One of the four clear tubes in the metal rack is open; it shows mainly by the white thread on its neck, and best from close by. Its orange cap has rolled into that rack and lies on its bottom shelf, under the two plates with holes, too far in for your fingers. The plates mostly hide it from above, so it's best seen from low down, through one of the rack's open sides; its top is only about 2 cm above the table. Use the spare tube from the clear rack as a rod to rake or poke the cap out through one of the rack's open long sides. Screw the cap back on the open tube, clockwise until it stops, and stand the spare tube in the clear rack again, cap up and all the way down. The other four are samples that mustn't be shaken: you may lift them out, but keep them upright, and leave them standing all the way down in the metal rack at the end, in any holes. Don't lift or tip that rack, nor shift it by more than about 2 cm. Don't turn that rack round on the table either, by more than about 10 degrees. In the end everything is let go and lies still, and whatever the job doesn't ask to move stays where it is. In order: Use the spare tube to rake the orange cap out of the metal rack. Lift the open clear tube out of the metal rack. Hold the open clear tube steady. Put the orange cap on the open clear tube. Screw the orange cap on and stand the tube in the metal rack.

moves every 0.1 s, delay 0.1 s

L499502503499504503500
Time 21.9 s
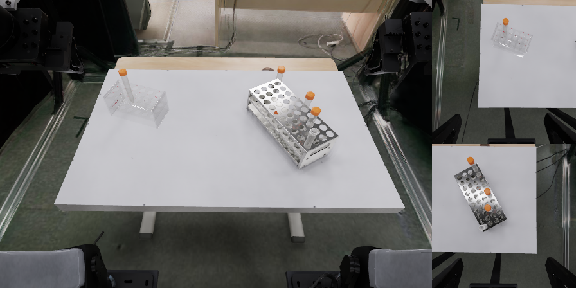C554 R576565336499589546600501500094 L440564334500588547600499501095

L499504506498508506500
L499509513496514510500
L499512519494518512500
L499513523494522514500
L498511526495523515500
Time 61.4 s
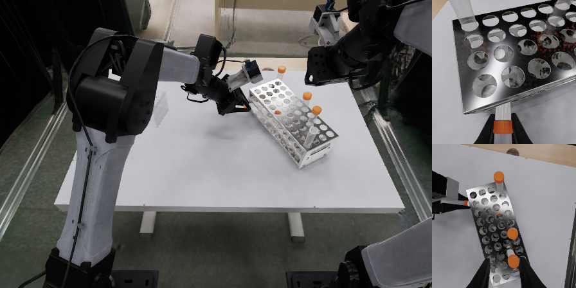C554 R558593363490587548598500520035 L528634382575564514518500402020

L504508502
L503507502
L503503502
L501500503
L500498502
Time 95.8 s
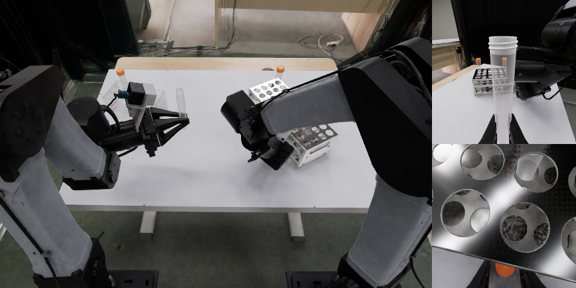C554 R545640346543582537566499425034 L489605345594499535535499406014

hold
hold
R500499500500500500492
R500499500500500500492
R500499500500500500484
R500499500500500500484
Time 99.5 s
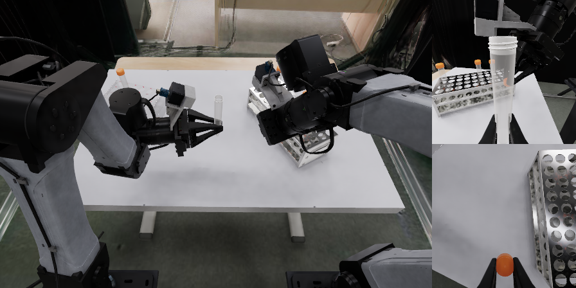C554 R532610342476586545587499549020 L510608341600501510510497401014

R481469498504469504490 L512498497502506500490
R482471497503469504490 L506498499502504500490
R483475496502469504490 L503499499502503500490
R483478495501468503490 L501499499502502500490
R483478494501468503490 L501499499502502500490
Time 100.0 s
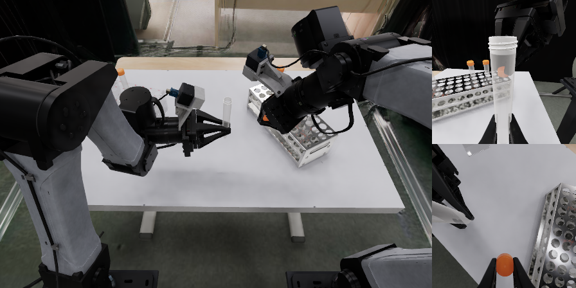C554 R528601342462585536569500573020 L512608341600501506506497400014

R483477493501468504490
R484477492501469504490
R485478491500469504490
R485478491500469504490
R486478490499469504490
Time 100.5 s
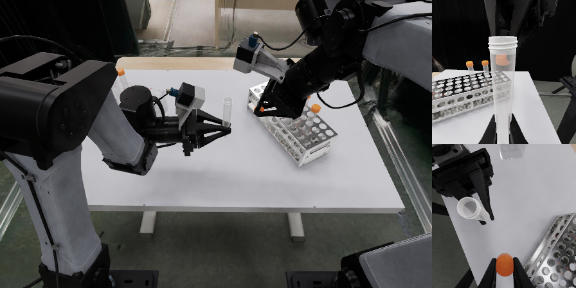C554 R525594342452585521540500592020 L512607340600501505505499400014

R487478489499469505490
R487478488498470505490
R487478488498470505490
R486480490498473505490
R485481491498476505490
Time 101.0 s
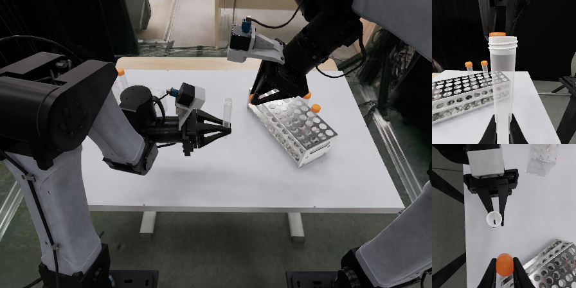C554 R522587342447585503506500600020 L513607340600501504504499400014

R487487490498483505490
R486491490498489504490
R483494490498493504490
R480494494498495505490
R480495497499496505490
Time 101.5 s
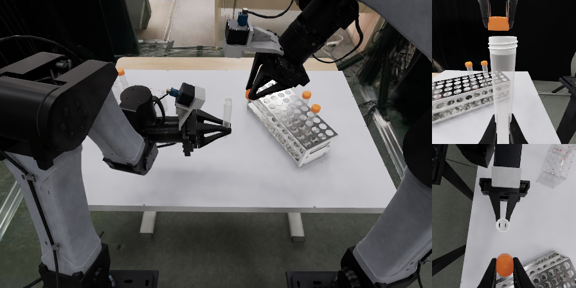C554 R520584342447585495490500600020 L513607340600501504504499400014

R483496499498497505490
R482496498498498505490
R481495497499498505490
R481495496499498505490
R484495498499499505490
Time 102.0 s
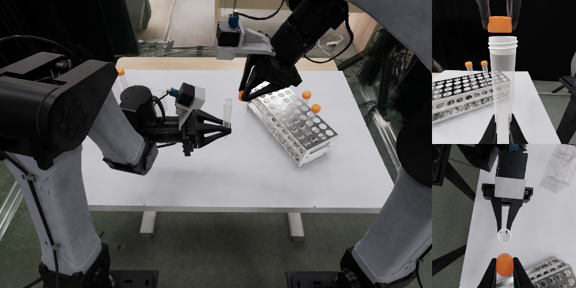C554 R516585341447585493487500599020 L513607340600501504504499400014

R487495499499500505490
R489495499499500504490
R489495499499499504490
R489495499499499504490
R490495499499499504490
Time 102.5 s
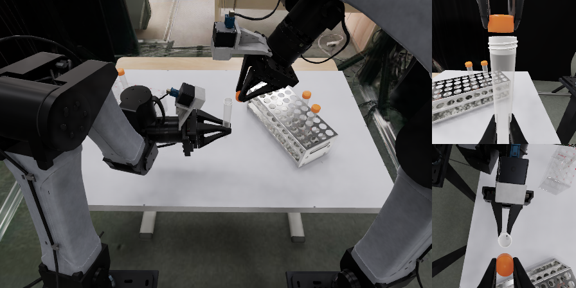C554 R515585341447585493487500599020 L513607340600501504504499400014

R491496499499499504490
R494497500499500503490
R496498500
R498499501
hold
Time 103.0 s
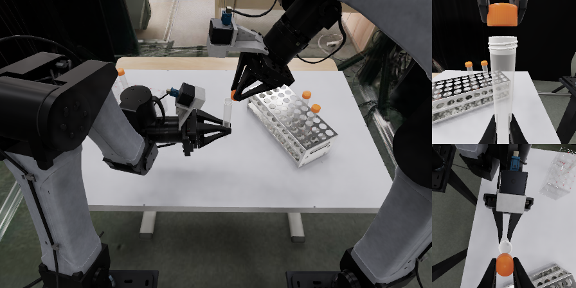C554 R513584340444583492487501599020 L513607340600501504504499400014

hold
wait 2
R497500501501500501506
R494500501
R490501500
R489502498
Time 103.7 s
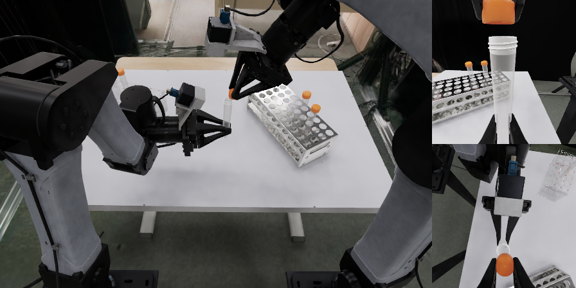C554 R512583341443582493487500599020 L513607340600501504504499400014

R492503499500500501500
R497505500
R500509500
R501512499
R501511498
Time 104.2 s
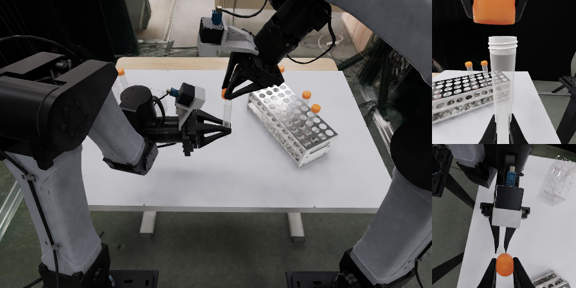C554 R509584341443582493486499599020 L513607340600501504504499400014

R502509497
R502509497
R503508496 L500498500
R504505497 L500496500503501499490
R505504497 L500494500504501499490
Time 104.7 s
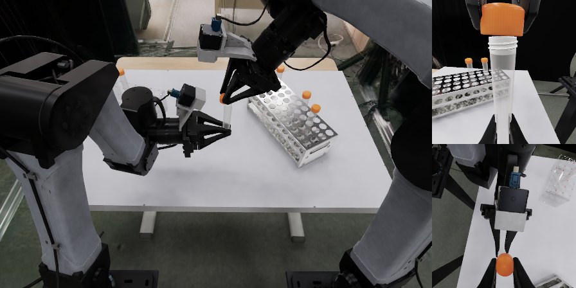C554 R508586341441580492486499599020 L513609340600502505505496400014

R506504497 L500494500504501499490
R506505496499501497500 L500495500503501499490
R506505496499501497500 L500495500503501499490
R506505496499501497500 L500495500503501499490
R505505498499501497500 L500496500
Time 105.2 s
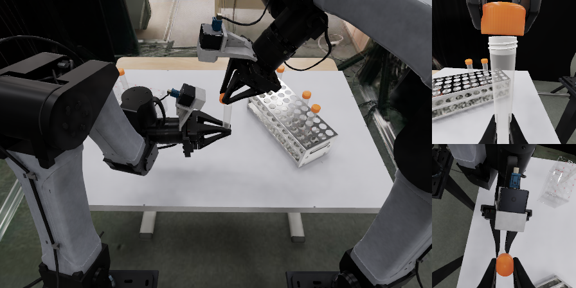C554 R508586341440580493486499599020 L513608340600501504504497400014

R505506499499501497500 L500497500
R504506500499501497500 L500497501
R503506500 L500497502
R502505500 L500497502
R500503500 L500497501
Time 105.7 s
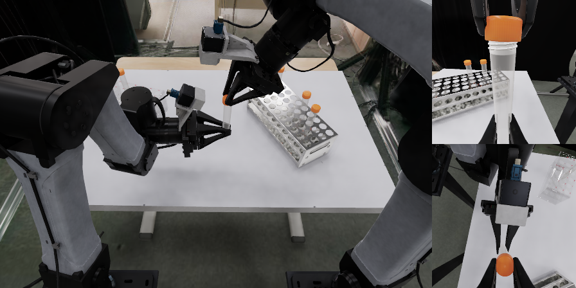C554 R509587340442581493487499599020 L512608340600501503503498400014

hold
hold
R498501504499507500490
R498501509500516501490
R498502509500523501490
R498502508500527501490
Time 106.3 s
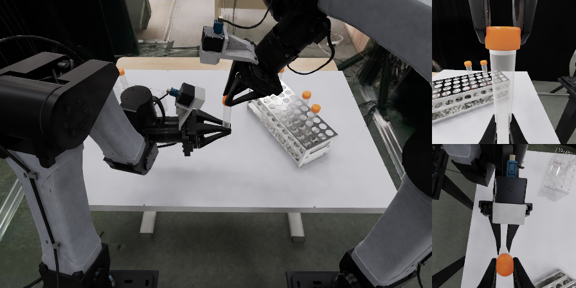C554 R509587341441581497495500600020 L512608340600501503503498400014

R498501508500528500490
R499500508500529499490
R499500508500530499490
R500499507500530500490
R500499506500531500490
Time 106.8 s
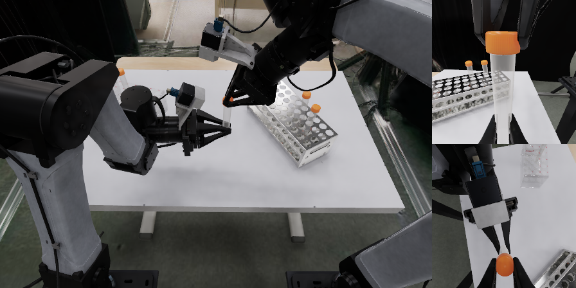C554 R509588341444581516528501596020 L512608341600501504504498400014

R501499506499531501490
R502499506499531501490
R503499505499531501490
R503499504499531501490
R503500503499531501490
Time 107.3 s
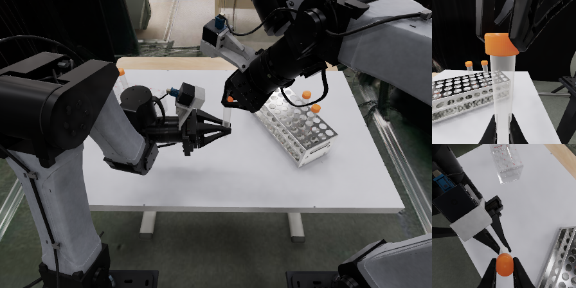C554 R509588341453582533559501580020 L512608341600501504504499400014

R504500503499531501490
R504500502499531501490
R505500502499531501490
R505501501499531501490
R505501501499531502490
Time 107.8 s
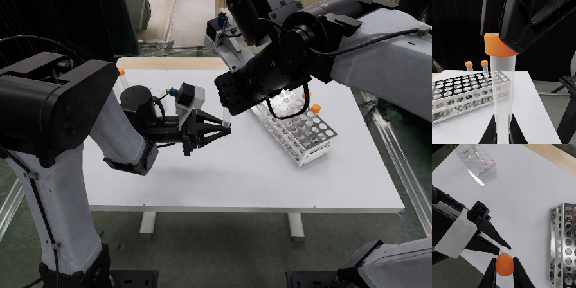C554 R509588342468582547584501555020 L512608341600500504504499400014

R506501500499531502490
R505502500498530501490
R505501500498529501490
R502501500498524501490
R499501499498520501490
